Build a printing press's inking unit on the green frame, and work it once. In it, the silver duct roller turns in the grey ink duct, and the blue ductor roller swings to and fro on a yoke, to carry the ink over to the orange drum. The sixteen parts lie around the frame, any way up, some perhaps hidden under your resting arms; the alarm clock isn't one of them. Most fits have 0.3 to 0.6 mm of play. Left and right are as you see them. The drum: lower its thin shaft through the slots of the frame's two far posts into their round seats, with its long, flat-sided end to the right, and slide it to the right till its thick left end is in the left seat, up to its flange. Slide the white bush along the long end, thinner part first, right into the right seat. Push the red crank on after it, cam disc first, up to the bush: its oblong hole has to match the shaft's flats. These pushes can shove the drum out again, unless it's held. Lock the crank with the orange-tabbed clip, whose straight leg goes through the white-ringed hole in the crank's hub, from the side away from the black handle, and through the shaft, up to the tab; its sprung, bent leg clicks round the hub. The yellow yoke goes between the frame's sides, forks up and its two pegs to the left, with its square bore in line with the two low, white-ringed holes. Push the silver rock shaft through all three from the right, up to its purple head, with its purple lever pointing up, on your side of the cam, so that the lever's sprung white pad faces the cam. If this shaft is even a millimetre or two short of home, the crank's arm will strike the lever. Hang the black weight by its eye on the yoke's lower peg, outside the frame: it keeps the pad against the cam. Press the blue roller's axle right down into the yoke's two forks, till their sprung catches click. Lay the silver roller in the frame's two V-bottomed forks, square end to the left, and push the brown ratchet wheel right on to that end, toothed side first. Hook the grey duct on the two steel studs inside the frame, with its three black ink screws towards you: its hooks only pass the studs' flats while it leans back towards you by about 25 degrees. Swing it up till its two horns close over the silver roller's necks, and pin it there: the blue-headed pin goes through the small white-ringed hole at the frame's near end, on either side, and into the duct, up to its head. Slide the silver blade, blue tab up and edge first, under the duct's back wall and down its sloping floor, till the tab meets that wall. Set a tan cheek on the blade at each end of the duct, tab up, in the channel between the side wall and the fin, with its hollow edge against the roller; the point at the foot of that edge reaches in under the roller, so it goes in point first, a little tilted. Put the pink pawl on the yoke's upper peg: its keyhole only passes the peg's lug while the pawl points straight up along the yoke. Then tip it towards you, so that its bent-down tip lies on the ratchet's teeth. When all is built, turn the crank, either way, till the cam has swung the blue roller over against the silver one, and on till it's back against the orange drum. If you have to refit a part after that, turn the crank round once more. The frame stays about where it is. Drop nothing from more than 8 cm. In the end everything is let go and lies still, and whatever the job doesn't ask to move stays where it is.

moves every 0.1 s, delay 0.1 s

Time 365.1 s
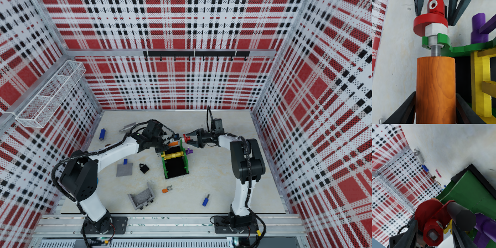C550 R500693381407533516517577438045 L475693375542577548522543412048

R502499503
R502499503
R502500502
R502500502
R502501502
R502500502
R513497500
R524493498
R532490496
R534486494
R527482491
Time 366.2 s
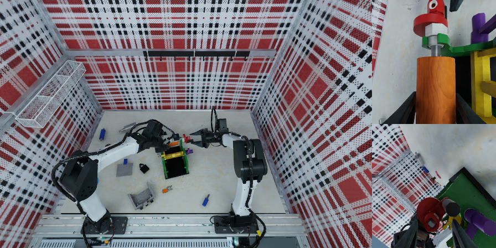C550 R509693381407533517516576436045 L475693375542577548522543412048

R521480490504498500500
R509473486511495499500
R500466482517493498500
R493460479523491497500
R490458478526490496500
